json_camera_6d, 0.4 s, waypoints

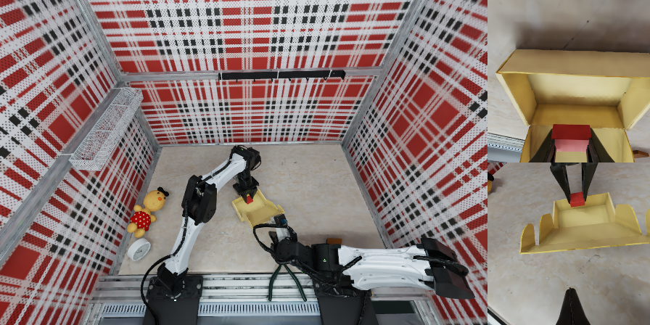R 105 272 748, -46 -15 88, 87 -26 41, 0. L 21 164 907, 15 80 58, 87 -38 30, 30. Camera 884, -2 -64 -77
{"right": {"position": [0.105, 0.272, 0.748], "rotation": [-0.164, -0.954, -0.252, 0.873, -0.259, 0.413], "gripper": 0.000}, "left": {"position": [0.021, 0.164, 0.907], "rotation": [-0.463, -0.460, 0.758, 0.874, -0.379, 0.304], "gripper": 0.030}}

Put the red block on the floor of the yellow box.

{"right": {"position": [0.095, 0.270, 0.769], "rotation": [-0.168, -0.955, -0.243, 0.872, -0.259, 0.415], "gripper": 0.000}, "left": {"position": [0.021, 0.177, 0.922], "rotation": [-0.467, -0.468, 0.750, 0.872, -0.384, 0.303], "gripper": 0.000}}
